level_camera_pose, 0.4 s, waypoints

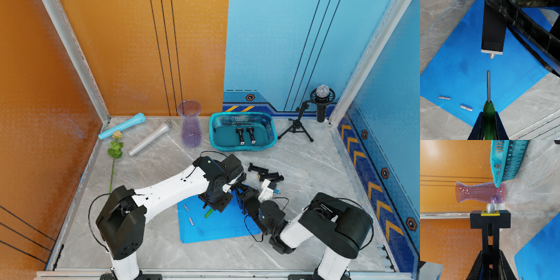R 103 791 437, -49 10 86, 10 99 -6, 16. L 25 785 363, 9 99 10, 78 0 -63, 11. Camera 900, 0 77 64, 100 -1 0
R526698359451510586510599494016 L506696341509599510578500437011

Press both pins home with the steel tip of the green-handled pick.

R525698358450510586511599495000 L506697341508599510578500437000
